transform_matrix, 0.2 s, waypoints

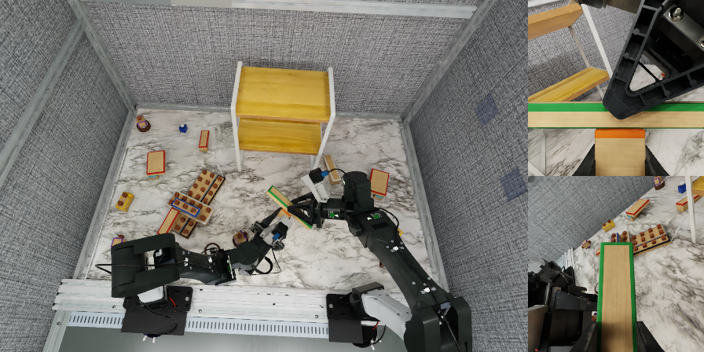R 235 -83 216, 17 92 -36, 80 -34 -50, 31. L 221 -56 179, 83 -55 -2, -53 -79 -32, 31. Camera -91 0 981, 48 0 -88, 4 -100 2
right matrix: 0.580 0.796 0.172 0.235 0.198 -0.343 0.918 -0.083 0.790 -0.499 -0.357 0.216; gripper: 0.031
left matrix: -0.160 -0.529 0.834 0.221 -0.279 -0.786 -0.552 -0.056 0.947 -0.320 -0.022 0.179; gripper: 0.031

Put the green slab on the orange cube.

right matrix: 0.573 0.803 0.167 0.234 0.192 -0.330 0.924 -0.081 0.797 -0.497 -0.343 0.221; gripper: 0.000
left matrix: -0.154 -0.515 0.843 0.222 -0.287 -0.793 -0.537 -0.057 0.946 -0.324 -0.026 0.183; gripper: 0.000
